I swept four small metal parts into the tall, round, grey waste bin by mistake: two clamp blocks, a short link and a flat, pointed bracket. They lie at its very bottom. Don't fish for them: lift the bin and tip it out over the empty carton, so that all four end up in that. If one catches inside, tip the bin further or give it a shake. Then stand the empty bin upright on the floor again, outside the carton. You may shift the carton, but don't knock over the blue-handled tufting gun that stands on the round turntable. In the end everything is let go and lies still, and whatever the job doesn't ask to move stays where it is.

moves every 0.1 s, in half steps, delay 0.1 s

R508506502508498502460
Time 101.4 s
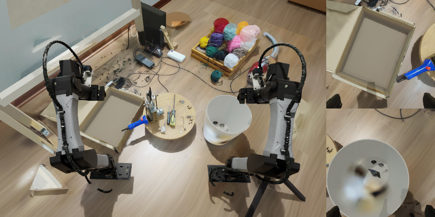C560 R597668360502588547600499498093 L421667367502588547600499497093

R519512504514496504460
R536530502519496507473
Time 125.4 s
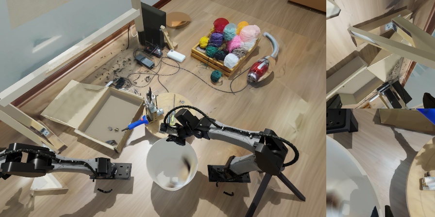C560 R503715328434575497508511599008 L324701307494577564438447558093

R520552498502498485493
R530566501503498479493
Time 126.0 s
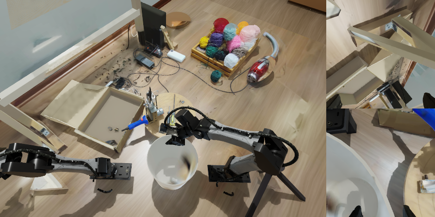C560 R502716329433574499508508599046 L324701307494577564438447558093

R534560494496500475500
R534560494496500475500
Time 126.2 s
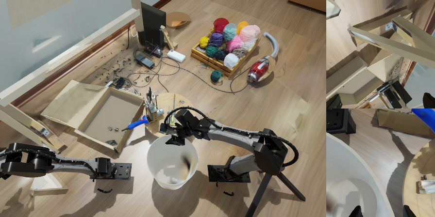C560 R502716329433574499507508599046 L324701307494577564438447558093

R543530490495500476500
R552502486493502475500
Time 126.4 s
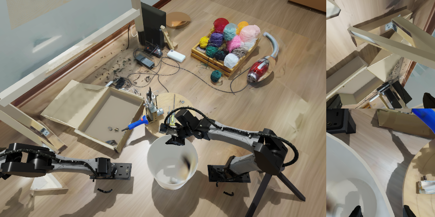C560 R503716329433574499507507599046 L324701307494577564438447558093

R561472487493502475500
R560438493497500482500
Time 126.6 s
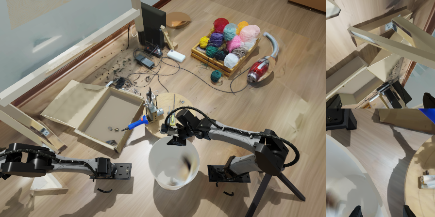C560 R506715327437578497508511599046 L324701307494577564438447558093

R557414498501500487500
R557412494500498488500
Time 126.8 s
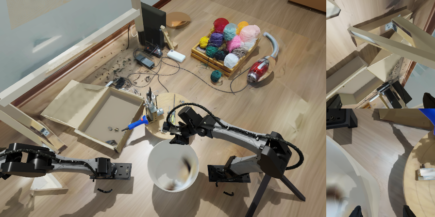C560 R509707329437578499510509599046 L324701307494577564438447558093

R552434486496496486500
R547456483495494485500
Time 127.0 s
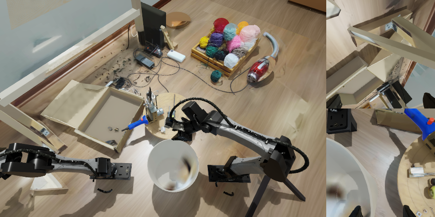C560 R511699329436577501510507599046 L324701307494577564438447558093

R520466482490496497500
R494464483488496509500
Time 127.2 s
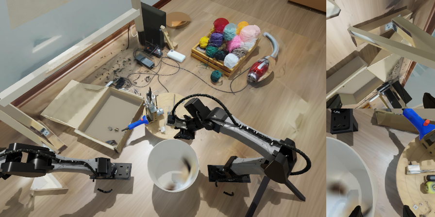C560 R513696329438578499510509599046 L324701307494577564438447558093

R490472485491498511500
R493478492496498507500
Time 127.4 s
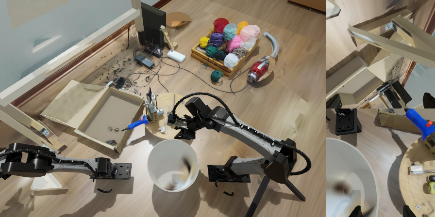C560 R512695328435576496509512599046 L324701307494577564438447558093

R499484495
R501488498
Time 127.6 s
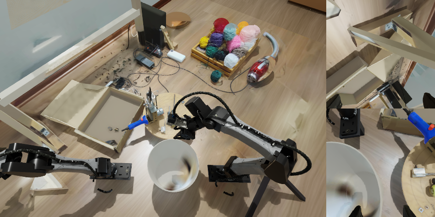C560 R512694327434575496508513599046 L324701307494577564438447558093

R501488498
R503488499
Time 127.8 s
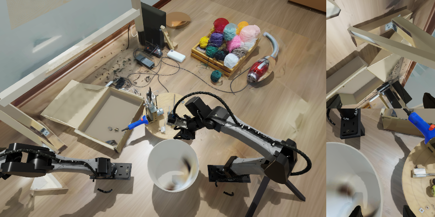C560 R511694327434575495508513599046 L324701307494577564438447558093

R503488499
R502490501
R502490501
R503490499
R503488499
R503490499
R503490499
R503490499
R503490499
R503490499
R503490499
R503494499
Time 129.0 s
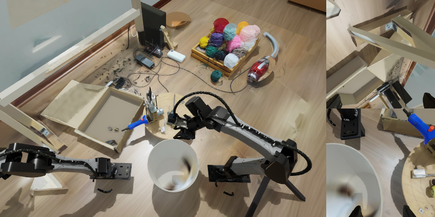C560 R511693327433575496508513599046 L324701307494577564438447558093

hold
R504504498
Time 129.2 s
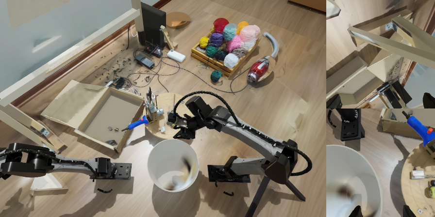C560 R511692327433574496508512599046 L324701307494577564438447558093

R504504498
R504504498
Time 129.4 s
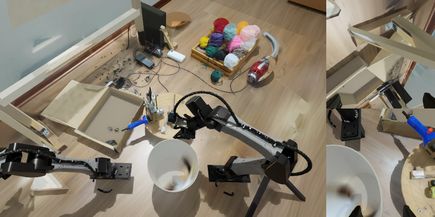C560 R511692327433574496508512599046 L324701307494577564438447558093

R504504498
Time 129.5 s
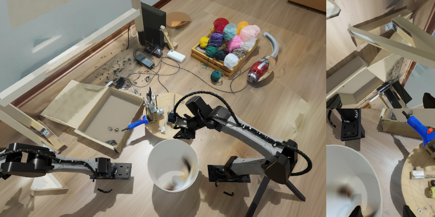C560 R511692327433574496508512599046 L324701307494577564438447558093

done
